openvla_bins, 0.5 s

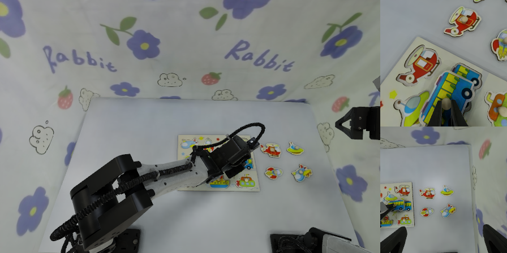R 412 -3 429, 2 1 100, 100 5 -2, 94. L 172 118 658, 56 5 83, 50 78 -38, 12. Camera 678, 0 -48 -88

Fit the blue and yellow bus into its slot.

128 128 128 128 128 128 254 129 128 128 128 129 128 0
